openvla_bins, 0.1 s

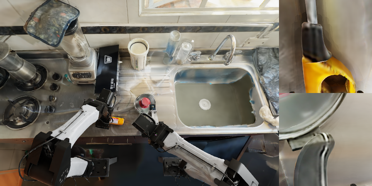R 61 168 771, 0 1 100, 100 -1 0, 58. L -176 147 827, 0 37 93, 17 -92 37, 65. Camera 841, 0 -37 -93

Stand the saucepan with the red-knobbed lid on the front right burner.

128 127 121 129 128 129 183 128 125 121 128 128 128 177
